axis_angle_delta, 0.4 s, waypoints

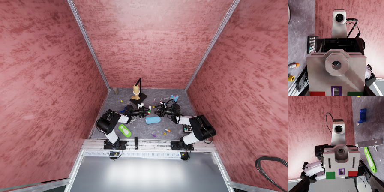R 274 -64 184, 18 98 -6, -13 -3 -99, 83. L 256 7 179, 10 -99 -1, 13 0 99, 63. Camera -130 52 873, 64 0 -77, 1 -100 1

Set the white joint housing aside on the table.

right position: 0.0 0.0 0.5; rotation: 0.30 -0.95 0.02 2.1; gripper: 8.2
left position: -0.1 -0.3 1.1; rotation: -0.54 -0.80 -0.27 2.6; gripper: 2.2
